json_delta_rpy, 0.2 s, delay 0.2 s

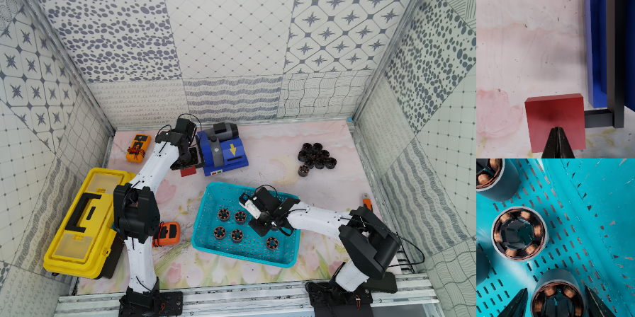R 251 -62 37, 27 27 -93, 73 -68 2, 55. L 467 199 115, 29 5 -96, 14 -99 -1, 2. Camera -108 22 995, 56 -2 -83, -6 -100 -1

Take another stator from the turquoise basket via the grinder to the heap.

{"right": {"position": {"x": -0.1, "y": 0.1, "z": 0.5}, "grip": 0.58}}
